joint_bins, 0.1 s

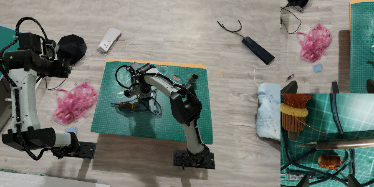R joints 42 125 103 -70 3 -62, 313 -40 55, 1 -7 -100, 97 25 -1, 54. L joints 13 78 99 -84 6 11, 280 358 302, 46 0 -89, 2 -100 1, 94. Camera -133 -30 942, 46 2 -89, 8 -100 2

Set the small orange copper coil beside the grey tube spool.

127 128 121 134 128 127 143 128 128 128 128 128 128 255
